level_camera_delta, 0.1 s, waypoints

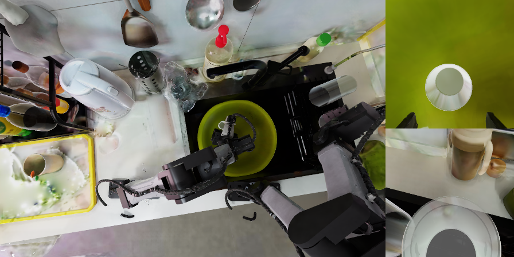R 524 589 110, 77 55 33, 41 -3 -91, 63. L 131 824 92, 2 85 53, 97 11 -21, 66. Camera 873, -2 99 13, 100 2 0

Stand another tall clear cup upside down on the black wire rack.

R503508508504500498459 L507502523505498497500
